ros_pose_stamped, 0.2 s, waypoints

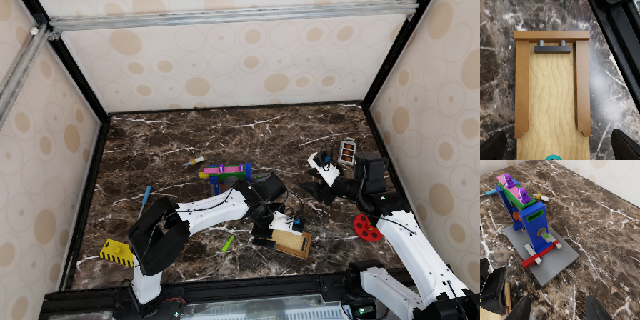R 273 -180 200, 56 64 -52, 75 -66 0, 47. L 160 -87 71, -21 -45 -87, -92 39 2, 93. Camera -113 46 927, 54 -4 -84, -7 -100 0
right_pose: {position: {x: 0.2730, y: -0.1800, z: 0.2002}, orientation: {x: -0.794, y: -0.361, z: -0.446, w: 0.202}}
right_gripper: {position: 0.0468}
left_pose: {position: {x: 0.1599, y: -0.0869, z: 0.0708}, orientation: {x: 0.534, y: -0.806, z: 0.133, w: 0.219}}
left_gripper: {position: 0.0930}

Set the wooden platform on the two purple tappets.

right_gripper: {position: 0.0473}
left_pose: {position: {x: 0.1643, y: -0.0907, z: 0.0677}, orientation: {x: 0.533, y: -0.806, z: 0.143, w: 0.214}}
left_gripper: {position: 0.0941}
